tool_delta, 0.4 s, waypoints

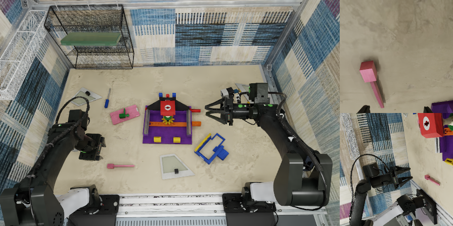R 136 661 400, -96 23 17, 20 96 -17, 34. L -298 803 289, 19 98 9, 11 -11 99, 45. Camera 898, -2 86 51, 100 2 0

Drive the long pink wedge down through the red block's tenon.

R500500500500500500501 L492464501510491483499
